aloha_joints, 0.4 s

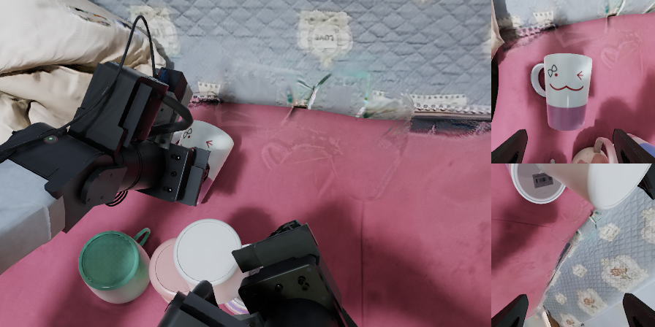R joints 67 77 82 -84 42 -56, 197 -75 282, 66 -13 -73, 68 52 52, 92. L joints -22 91 64 -36 4 -10, 347 94 145, 40 -24 -88, -26 -95 14, 84. Camera 108 -23 744, 38 4 -92, 9 -100 0
[-0.390, 1.580, 1.119, -0.628, 0.074, -0.170, 0.91, 1.166, 1.344, 1.433, -1.470, 0.726, -0.979, 0.99]

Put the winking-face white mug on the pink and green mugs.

[-0.394, 1.603, 1.107, -0.615, 0.042, -0.123, 0.90, 1.120, 1.321, 1.421, -1.463, 0.681, -0.908, 1.00]
